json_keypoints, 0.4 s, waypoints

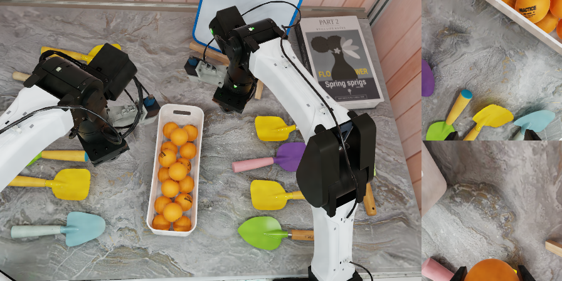R 407 -127 100, 7 3 -100, 89 -45 5, 38. L 282 127 157, 7 -3 -100, -88 -47 -5, 55. Camera -4 0 856, 38 -10 -92, -4 -100 9
{"right": {"points": [399.2, -130.7, 219.4, 381.0, -114.3, 98.4, 433.2, -140.5, 101.1]}, "left": {"points": [273.1, 131.4, 276.3, 248.7, 109.8, 154.9, 314.7, 144.9, 158.4]}}

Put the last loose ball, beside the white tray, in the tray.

{"right": {"points": [311.2, -83.3, 274.2, 288.6, -75.5, 153.4, 341.3, -89.7, 155.0]}, "left": {"points": [282.7, 223.1, 276.4, 269.7, 194.1, 154.7, 319.0, 251.2, 159.3]}}
